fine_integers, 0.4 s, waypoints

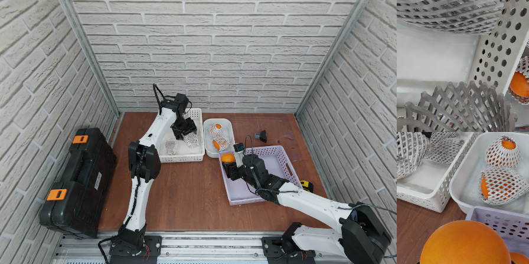R 302 -83 155, 75 42 -51, 43 -89 -11, 59. L 463 106 136, 12 -32 -94, 30 -89 34, 66. Camera -130 58 897, 63 0 -78, 1 -100 0
30236,-8295,15503,-24434,-4808,-13400,5878,46330,10554,13581,27570,4617,942,6594

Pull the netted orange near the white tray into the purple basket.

27025,-12315,15050,-26110,-7125,-10093,5250,46666,10896,12735,27630,4485,890,5562
